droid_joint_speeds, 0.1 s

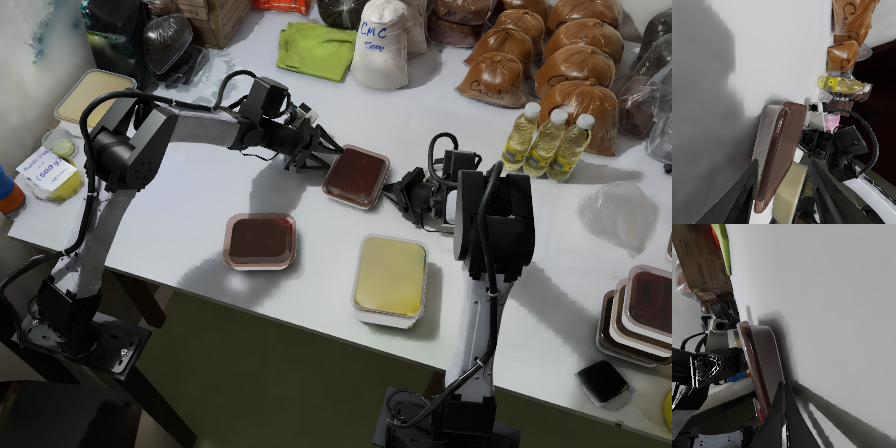R joints 13 129 67 15 -47 55, 459 -118 13, 34 80 -48, -22 -43 -87, 0. L joints -18 136 91 1 47 -60, 482 3 47, 20 -86 -47, 18 -44 88, 50. Camera -240 -196 959, 52 14 -84, 26 -96 1

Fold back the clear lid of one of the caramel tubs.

[0.00, 0.01, 0.00, 0.01, 0.00, -0.01, 1.00, 0.00, 0.00, -0.03, 0.07, 0.02, -0.03, 0.46]
